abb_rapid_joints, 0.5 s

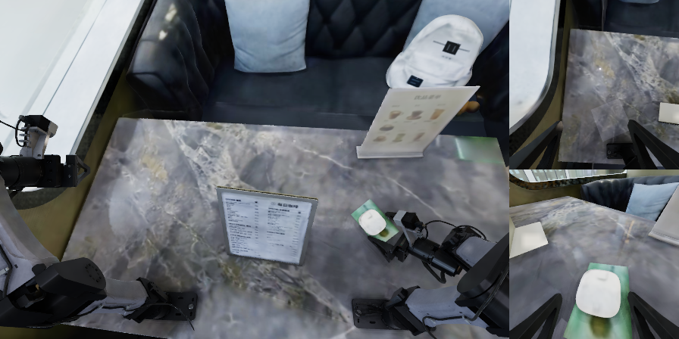R joints -46 93 26 -35 -66 -100, 223 -308 36, 59 70 -39, 75 -66 -4, 91. L joints 41 90 110 -88 19 37, 276 479 293, 46 -3 -89, 0 -100 3, 92. Camera 5 -5 847, 44 7 -89, 3 -100 -6
T_ROB_R: MoveAbsJ [-45.5,92.6,26.2,-34.9,-65.6,-100.3], vmax, fine, tool0;
T_ROB_R: g_MoveTo 91.3;
T_ROB_L: MoveAbsJ [40.8,90.4,109.7,-88.4,19.2,36.8], vmax, fine, tool0;
T_ROB_L: g_MoveTo 92.0;

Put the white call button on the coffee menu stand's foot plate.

T_ROB_R: MoveAbsJ [-44.9,96.2,25.4,-27.5,-65.4,-99.9], vmax, fine, tool0;
T_ROB_R: g_MoveTo 91.6;
